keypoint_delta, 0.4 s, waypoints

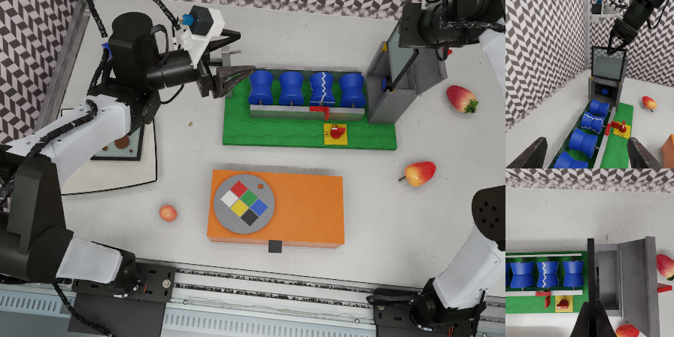R 296 541 452, 1 87 50, 100 1 -4, 5. L -13 538 407, 93 11 35, 35 0 -94, 70. Camera 799, 1 94 33, 100 -1 0

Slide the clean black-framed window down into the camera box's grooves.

R500512499505500502495500502 L500500501498501503501501495
